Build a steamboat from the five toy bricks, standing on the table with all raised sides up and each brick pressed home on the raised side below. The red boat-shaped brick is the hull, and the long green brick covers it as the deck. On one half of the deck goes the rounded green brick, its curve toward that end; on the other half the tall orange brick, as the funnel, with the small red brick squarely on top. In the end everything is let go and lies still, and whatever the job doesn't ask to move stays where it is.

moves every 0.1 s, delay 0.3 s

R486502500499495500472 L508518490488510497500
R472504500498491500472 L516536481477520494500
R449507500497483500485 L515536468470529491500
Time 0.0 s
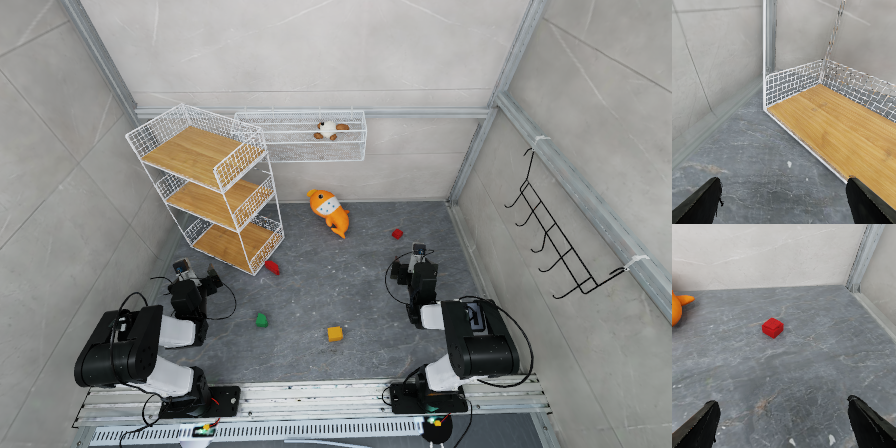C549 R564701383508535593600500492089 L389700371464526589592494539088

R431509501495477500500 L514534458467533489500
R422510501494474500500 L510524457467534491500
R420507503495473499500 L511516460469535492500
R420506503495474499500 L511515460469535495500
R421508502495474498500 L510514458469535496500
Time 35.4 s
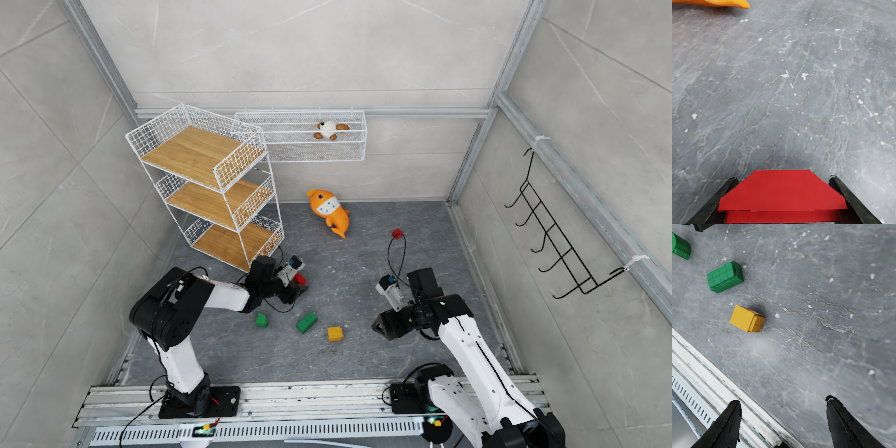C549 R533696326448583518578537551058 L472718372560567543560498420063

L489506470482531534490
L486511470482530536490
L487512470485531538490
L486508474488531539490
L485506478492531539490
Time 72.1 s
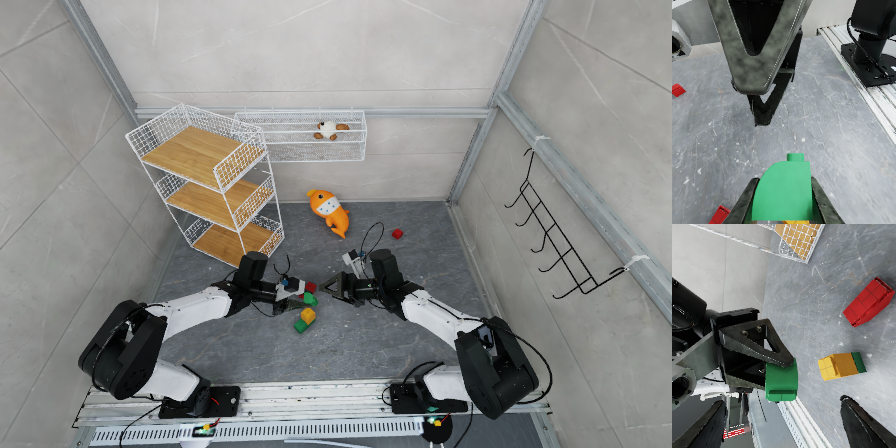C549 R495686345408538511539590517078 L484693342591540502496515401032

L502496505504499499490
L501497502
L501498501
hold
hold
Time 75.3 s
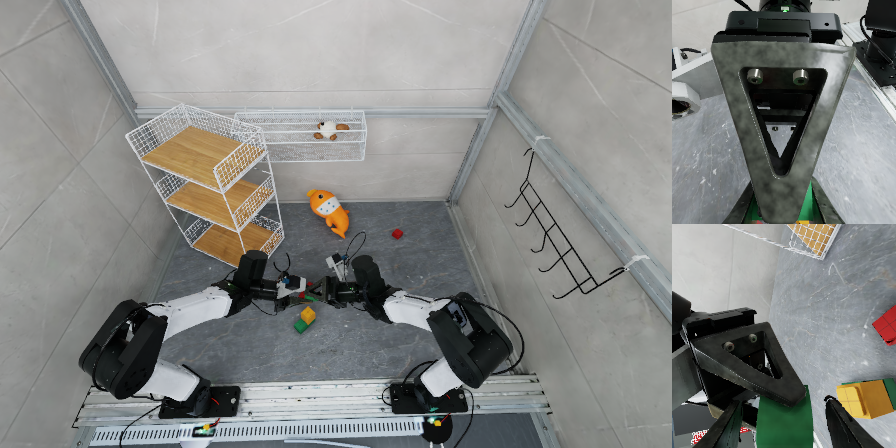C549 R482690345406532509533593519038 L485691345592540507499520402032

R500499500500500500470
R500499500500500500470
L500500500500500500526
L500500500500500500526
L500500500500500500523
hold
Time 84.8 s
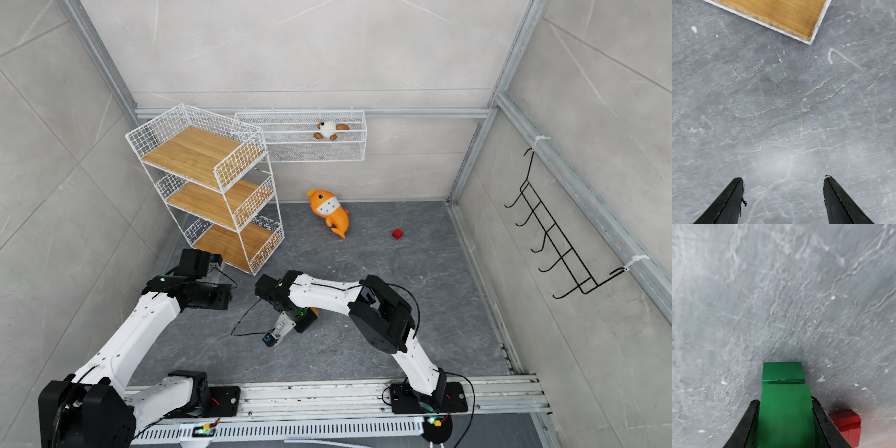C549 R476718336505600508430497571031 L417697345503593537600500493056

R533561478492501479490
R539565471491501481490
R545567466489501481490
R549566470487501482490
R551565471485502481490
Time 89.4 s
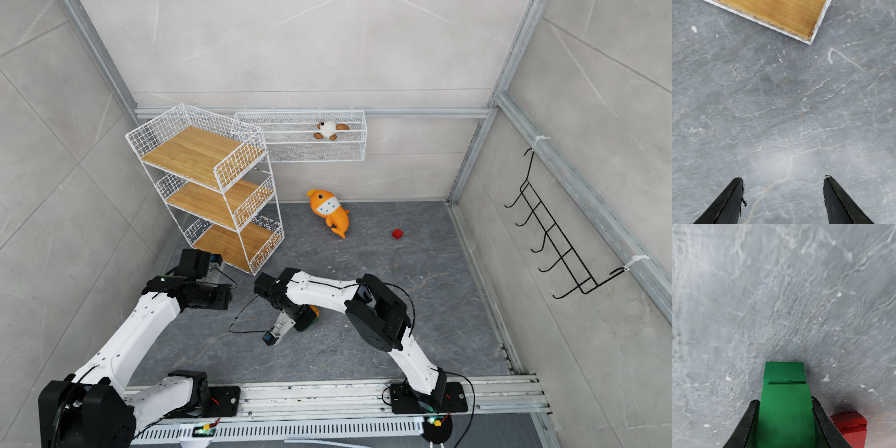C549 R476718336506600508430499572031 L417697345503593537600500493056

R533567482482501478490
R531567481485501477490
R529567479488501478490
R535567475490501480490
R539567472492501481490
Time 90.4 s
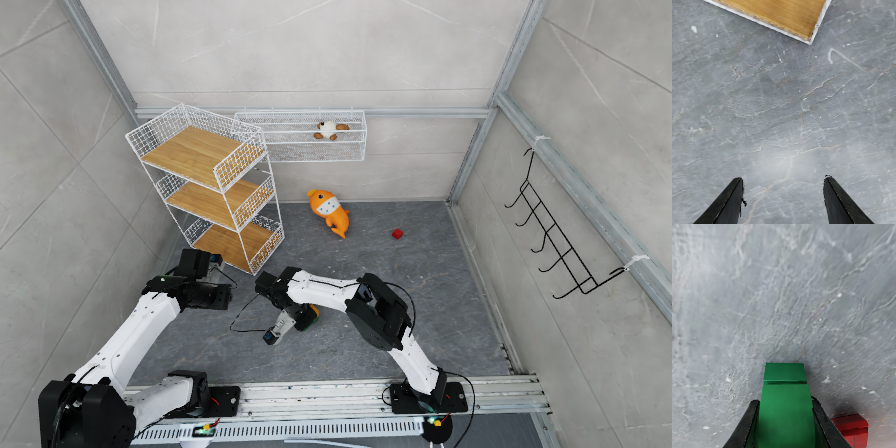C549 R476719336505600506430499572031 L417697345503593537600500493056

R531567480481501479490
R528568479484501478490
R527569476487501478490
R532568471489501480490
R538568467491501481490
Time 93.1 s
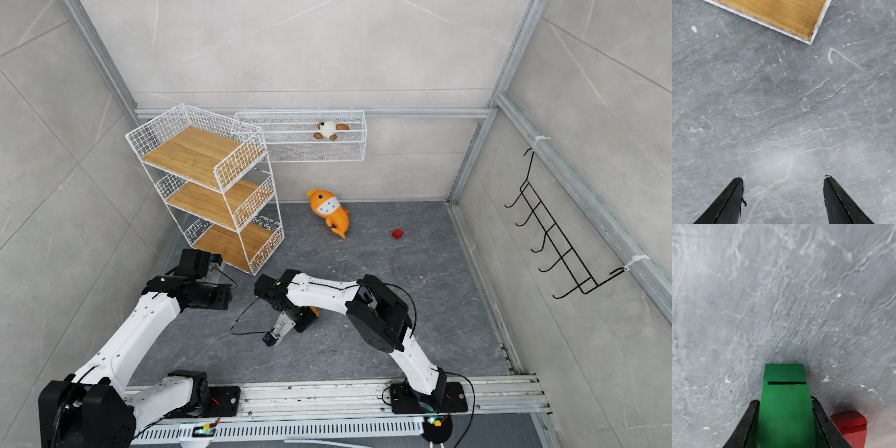C549 R476719336505599510431497572031 L417697345503593537600500493056

R534571477474502480490
R530571474477501478490
R528572471482501478490
R535571465485501480490
R542570460486501481490
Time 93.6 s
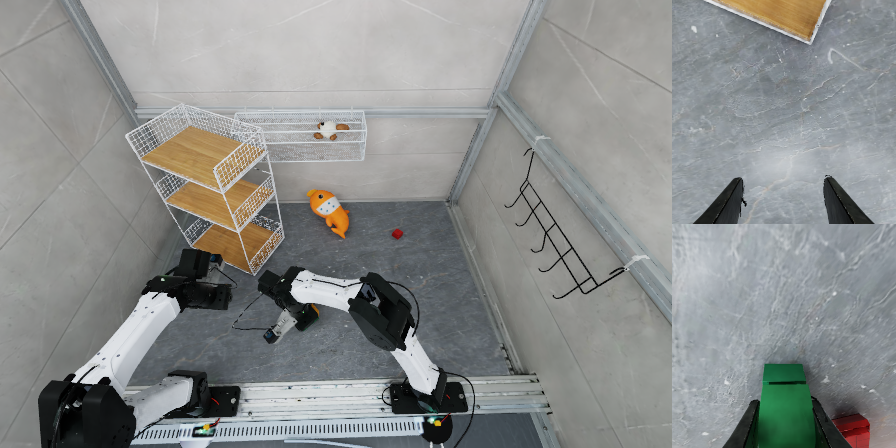C549 R476719337505600503432502573031 L417697345503593537600500493056

R551570460485501482490
R557569459483501482490
R554569463480501481490
R550569467477501479490
R540570471476501477490
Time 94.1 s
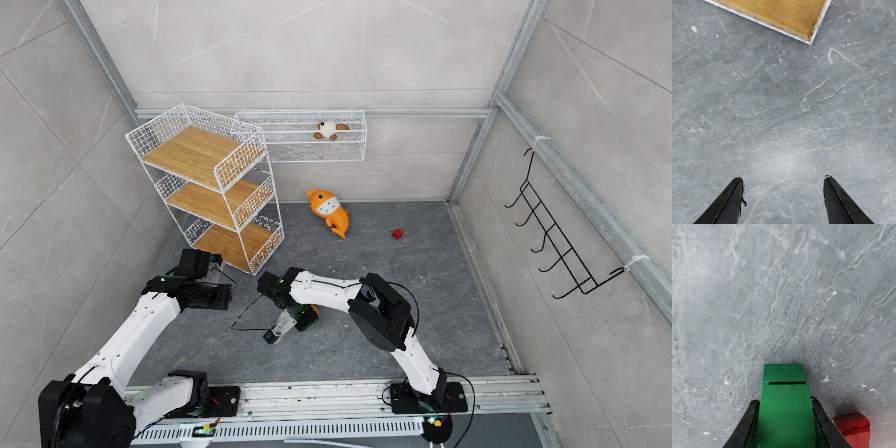C549 R477719336502600507432496573031 L417697345503593537600500493056

R531571475477500477490
R527571473479500477490
R525572470483500478490
R532571464485500480490
R540571461487500481490
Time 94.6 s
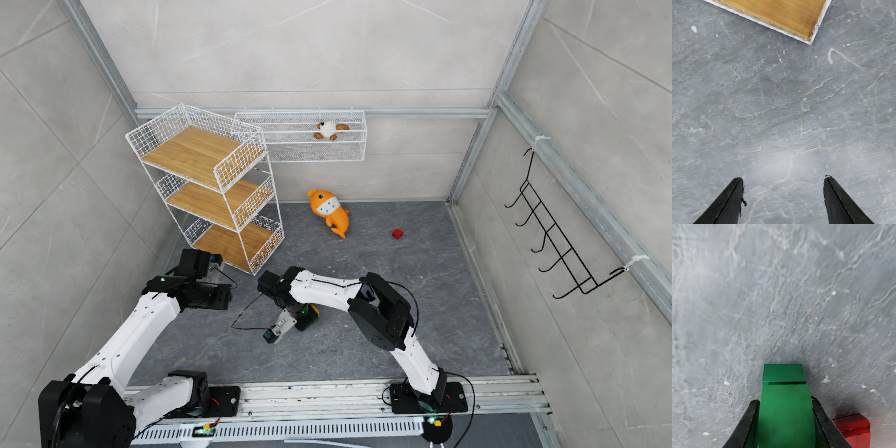C549 R476719337506600503432502574031 L417697345503593537600500493056

R548569459485501483490
R555568457482501484490
R553568463478501483490
R552567468474502482490
R542568471473501480490
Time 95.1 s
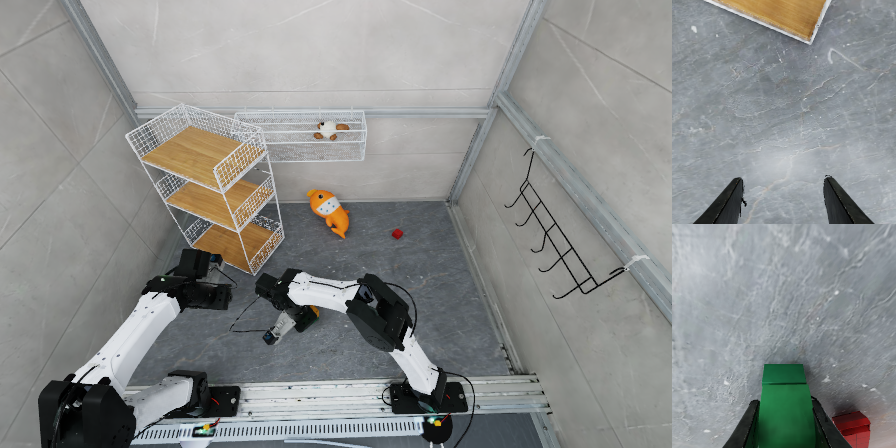C549 R477719336504599509432496573031 L417697345503593537600500493056

R533569476474501480490
R529570473477501478490
R527571470481500479490
R534570465484500480490
R541569460486500481490
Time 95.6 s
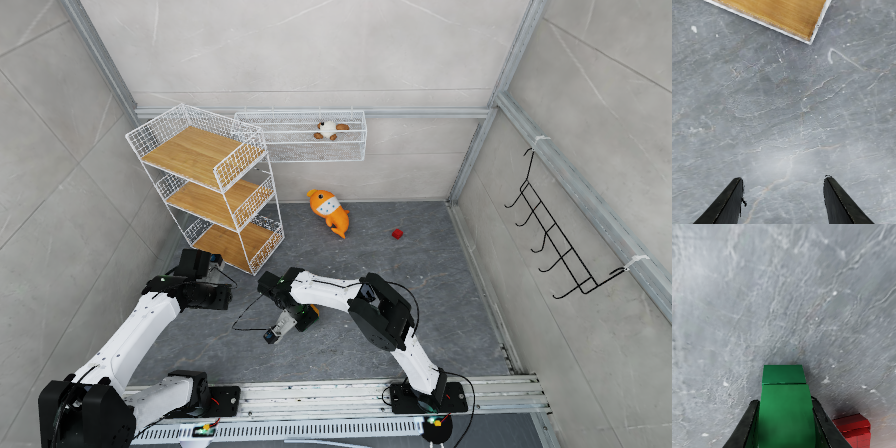C549 R476719337506600504432501573031 L417697345503593537600500493056

R550568459485501482490
R557567458483501483490
R554567463479501482490
R552567468476501480490
R542568471475500478490
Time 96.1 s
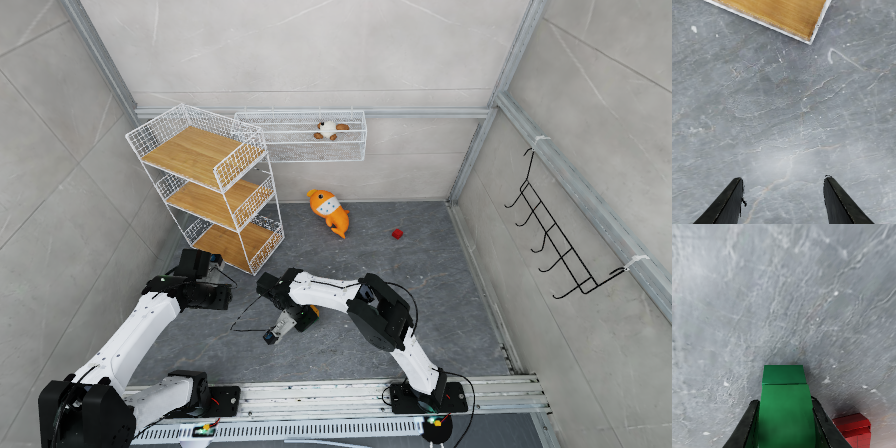C549 R477719336503600508432496574031 L417697345503593537600500493056

R533569476475500478490
R530569474477500478490
R529570471481500479490
R536569465484500481490
R542568460485500481490
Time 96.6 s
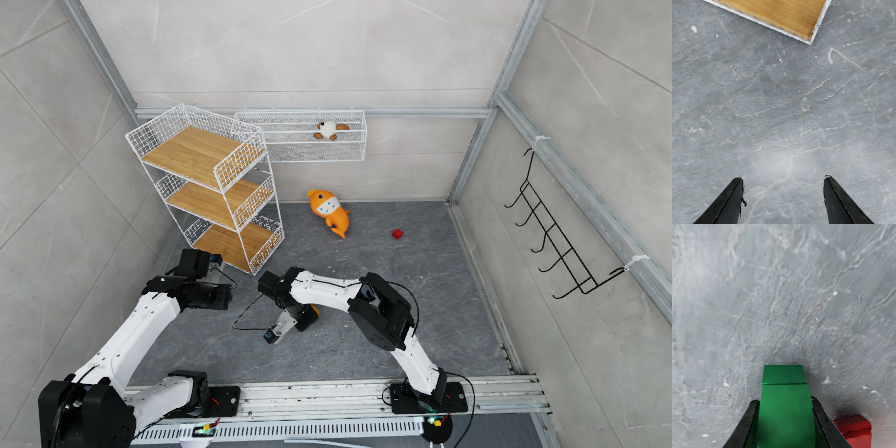C549 R476719337506600503432502573031 L417697345503593537600500493056

R551567461485501482490
R556564460483501483490
R555565465480501482490
R554566469476501480490
R544567469476500477490
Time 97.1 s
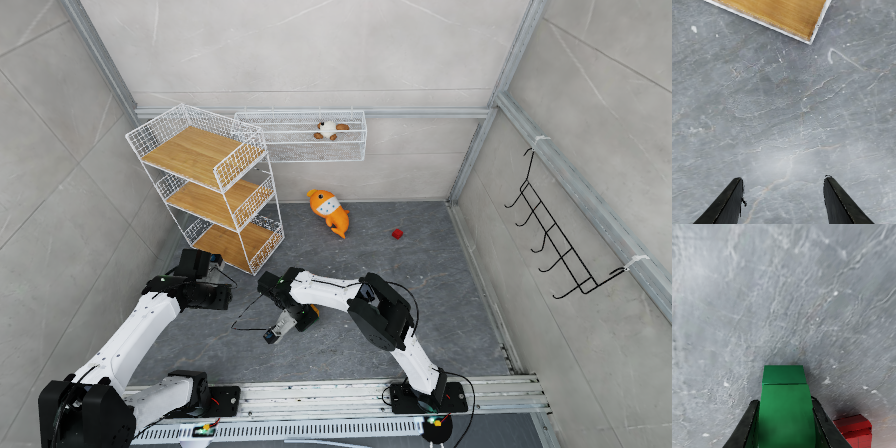C549 R477719336502600507432497574031 L417697345503593537600500493056

R536568472477500477490
R539568469479500476490
R541567465481500478490
R530546475488500486490
R517525485493500492490
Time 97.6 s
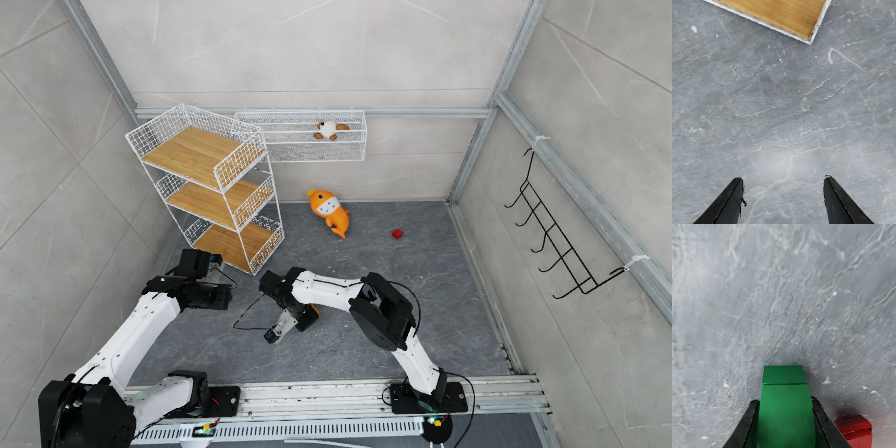C549 R476719336504600504432500574031 L417697345503593537600500493056

R508509494497500497490
R499495501500500501490
R501497500
R501498500
hold
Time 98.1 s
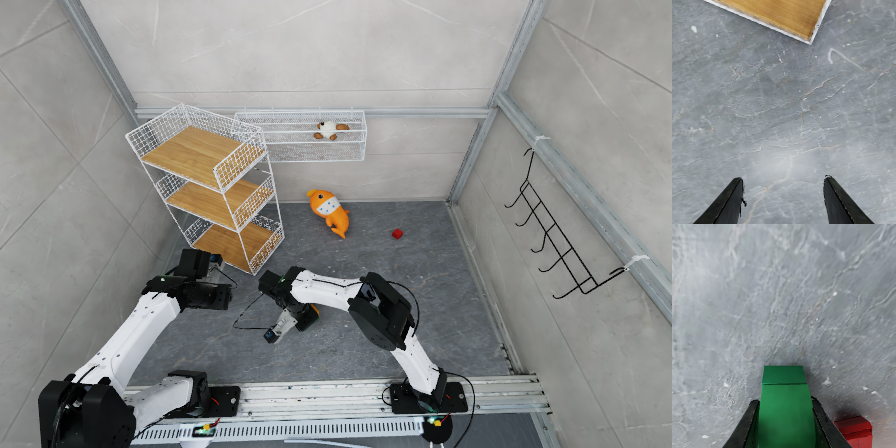C549 R476719336503600504432499574031 L417697345503593537600500493056

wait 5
R501499499499500500528
R501498499499500500528
R501498499499500500524
R500497499
R500496499
R500496499
R500496499
R500497499
R499493499
R498489499
R497480499
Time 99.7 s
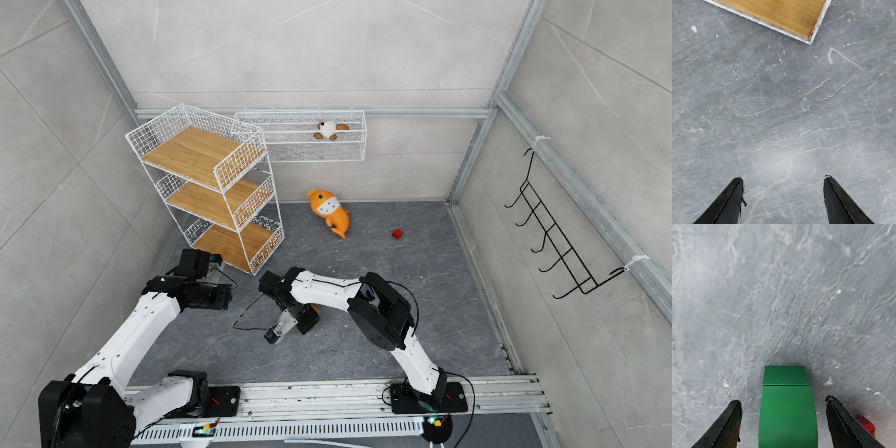C549 R477720336504600504432500574058 L417697345503593537600500493056

R496472501
R497469501
R498470500
R500476498
R500481499
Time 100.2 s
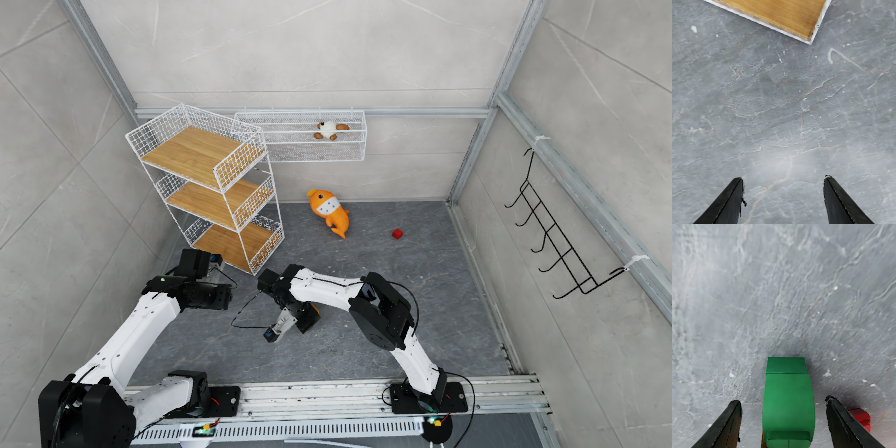C549 R477716337505600503432501573058 L417697345503593537600500493056

R499485499
R497485500501500503500
R496485501501500504500
R496485501501500504500
R496487501501500504500
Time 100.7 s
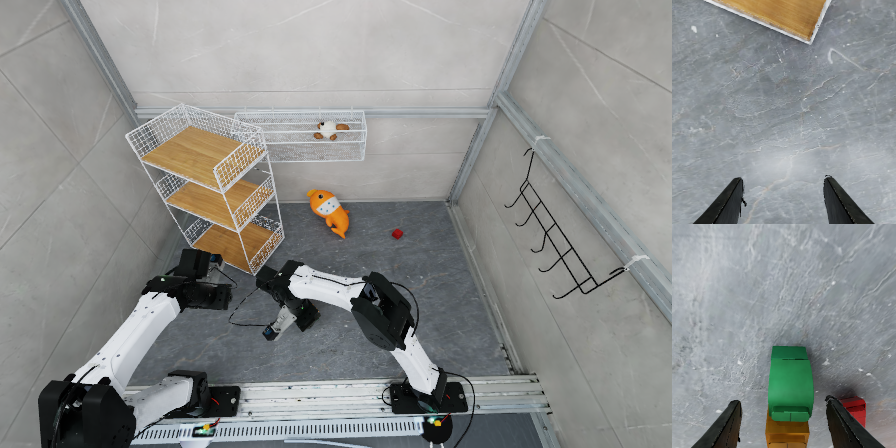C549 R478713336507600502432503573058 L417697345503593537600500493056

R497491500501500503500
R498497500
hold
R500502501
R500502501
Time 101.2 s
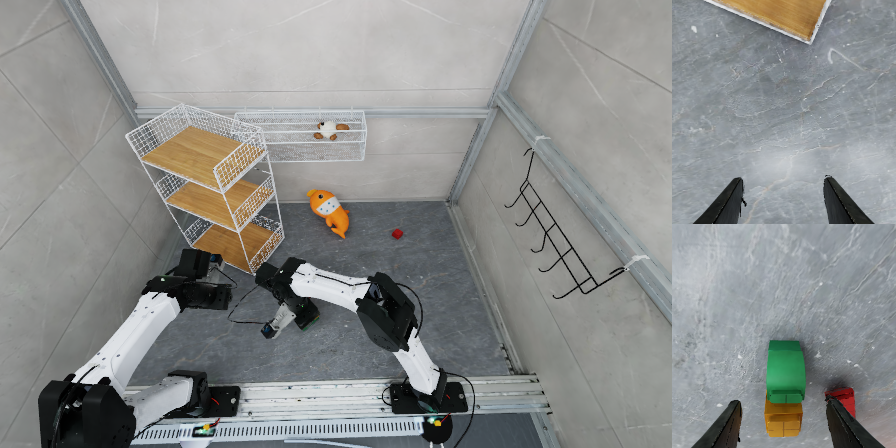C549 R477709336503600503432500574058 L417697345503593537600500493056

R500502500
R500502500
R500502500
R500502500
R500502500
R500502500
R500502500
R500502500
R500502500
R500502500
hold
R501502500
R501502500
R500497499499500501500
R500493498499500502500
R498490495498499503500
R496487493498498505500
R499490495499498504460
R501495499499499503460
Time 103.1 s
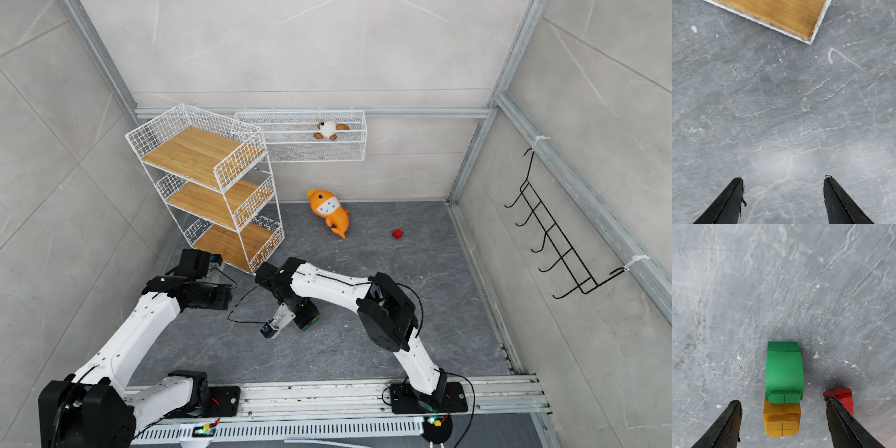C549 R476709336502600503432500574058 L417697345503593537600500493056

R504500502500499501472
R504504503500498501492
R503502503
R502500503
R500497502
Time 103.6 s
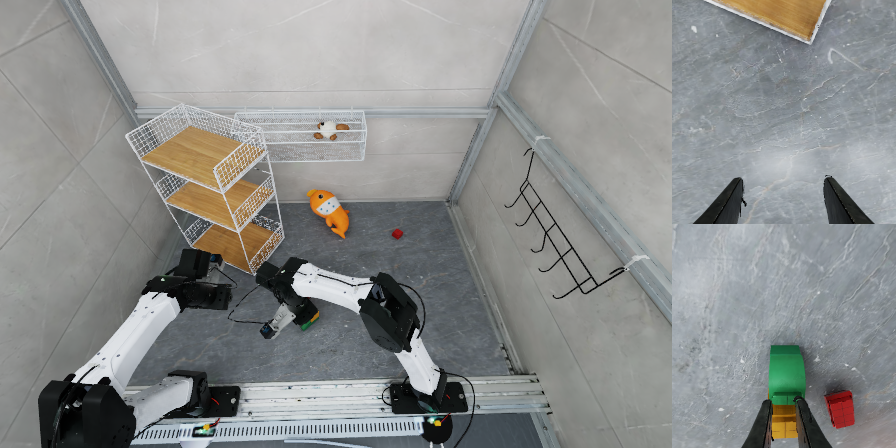C549 R476709335501600501432500573012 L417697345503593537600500493056

R500497501
R501497501
R501497501
R502497501
R501496501
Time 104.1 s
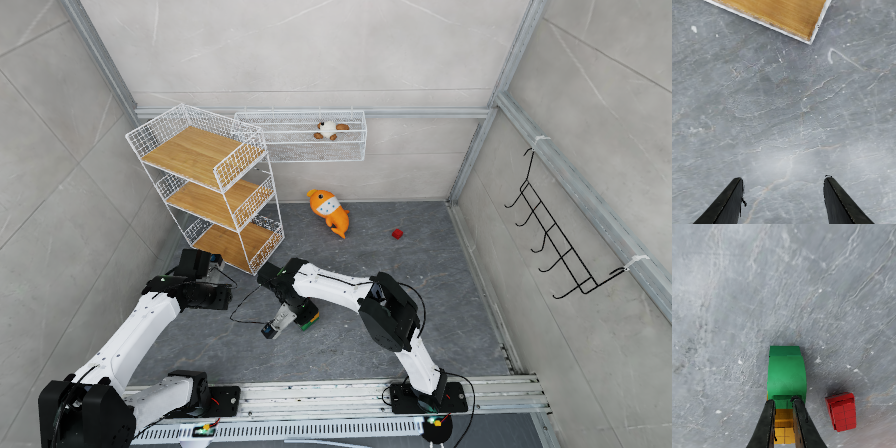C549 R476710335500600501432499573011 L417697345503593537600500493056

R500496500
R500497500
hold
hold
hold
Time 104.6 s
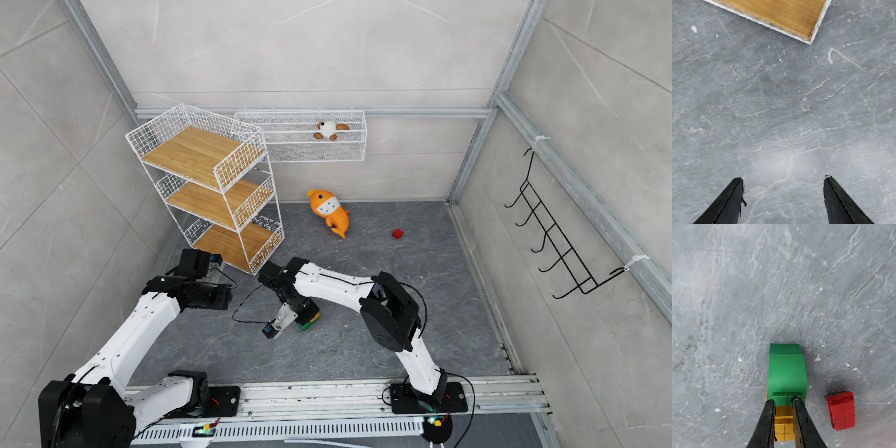C549 R477709336500600501431499572011 L417697345503593537600500493056

hold
R501502502
R503504504499501499500
R504506505
R504508505
R503509504
R502510503
R501510502
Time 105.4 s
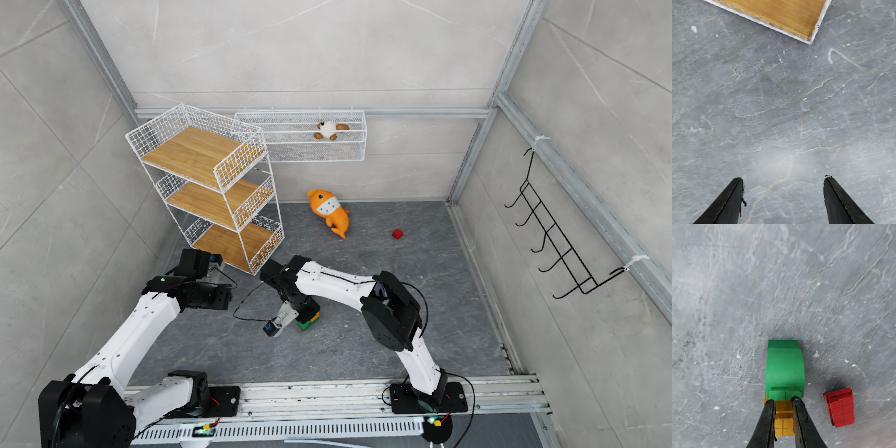C549 R478709337499600501432499573011 L417697345503593537600500493056

R501510501499499498500
R500510500
R499510500
R499510500
R499510500
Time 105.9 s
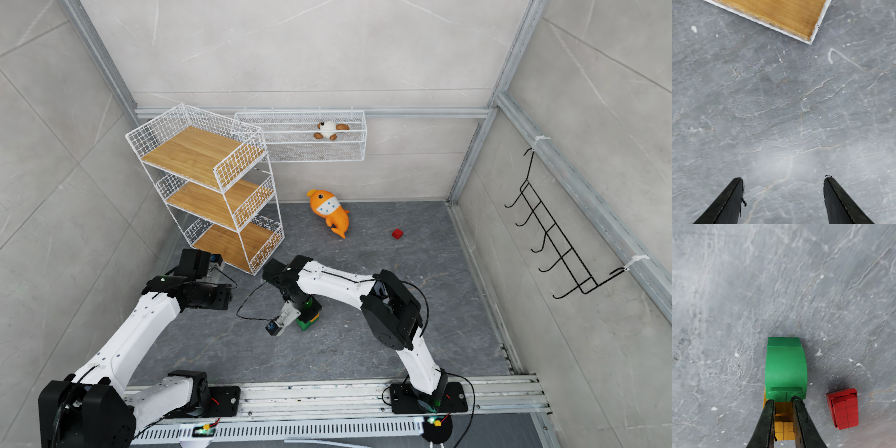C549 R478711338500600501431499573011 L417697345503593537600500493056

R500510500
R500510500
R500510500
R500509500
R500505500
R500505500
R510518497497500494500
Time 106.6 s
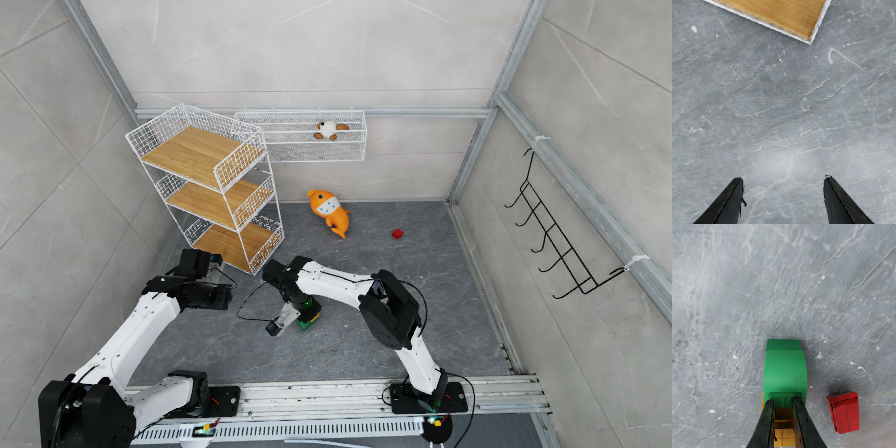C549 R478712338500600501431499572011 L417697345503593537600500493056

R519530493495500489500
R531545489492501482500
R543560484490501476500
R546573486487501471500
R547583489485501468500
R552577483486501470500
R559573475488501472500
R563569471490500475500
R565566468491500476500
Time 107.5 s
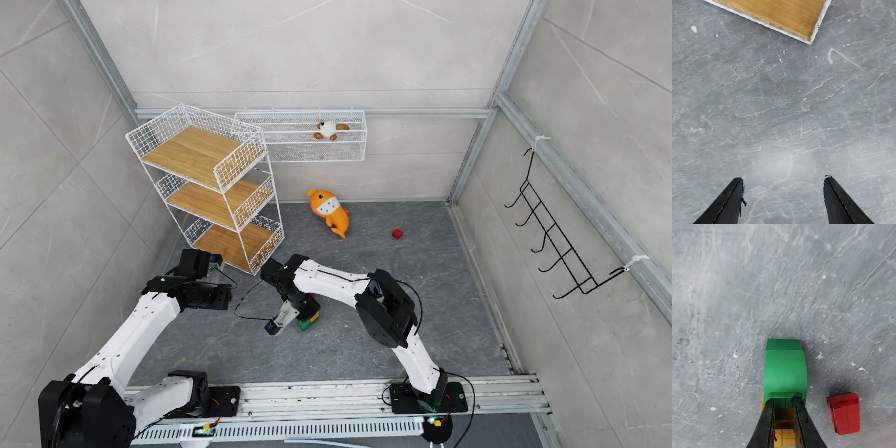C549 R478712338504600498431504572011 L417697345503593537600500493056

R561569474489501472500
R556573478485501468500
R550576484484501466500
R545580489483501466500
R552576482486501469500
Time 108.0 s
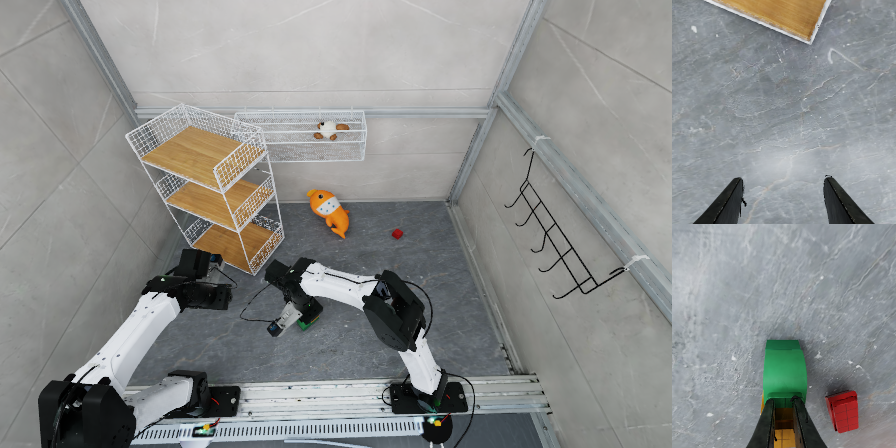C549 R478712338497600502431497572011 L417697345503593537600500493056

R559572475488500471500
R563569471490500475500
R565566468492500476500
R560569473489501472500
R556573478486501467500
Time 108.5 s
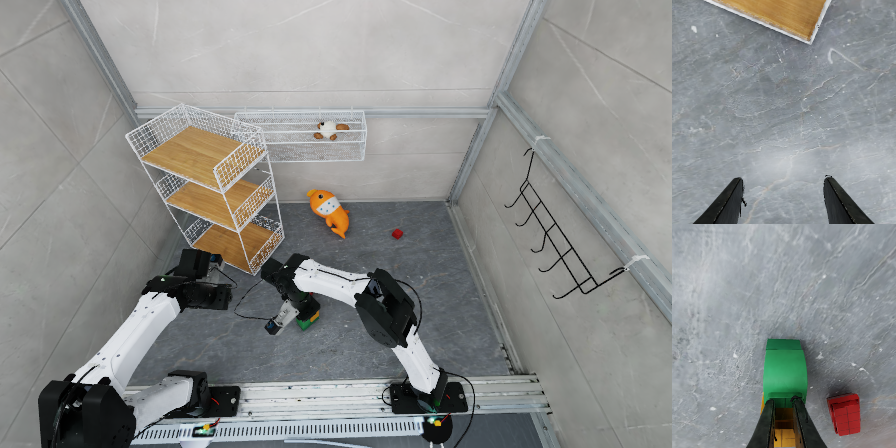C549 R478712338501600500431501572011 L417697345503593537600500493056

R550576484484501465500
R545580489484501466500
R552576482486501469500
R559572475488501472500
R563569471490500475500
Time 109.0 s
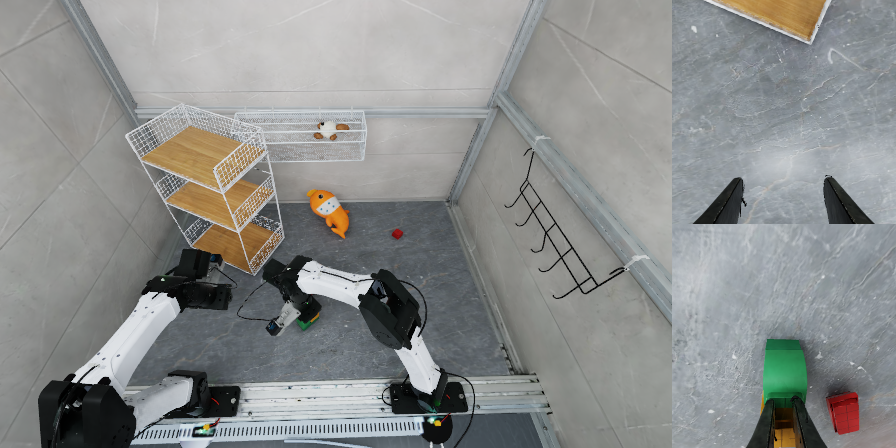C549 R478712338502600499431502572011 L417697345503593537600500493056

R565566468491500476500
R560569473489501472500
R556573478486501467500
R550576484484501465500
R545580489484501466500
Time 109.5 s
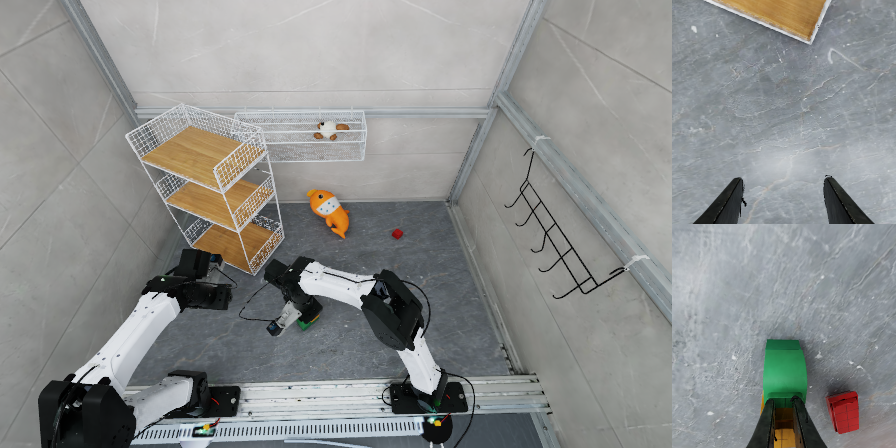C549 R479712338497600502431496572011 L417697345503593537600500493056

R552576482486501469500
R559572475488501472500
R563569471490501475500
R565566468491500476500
R560569473489501472500
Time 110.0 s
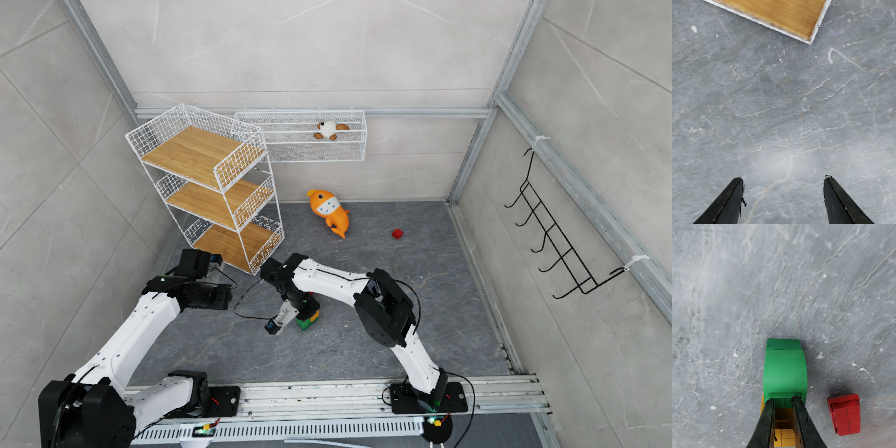C549 R478712338503600499431503572011 L417697345503593537600500493056

R556573478486501467500
R550576484484501465500
R545580488484501466500
R552576482486501469500
R559572475488501472500
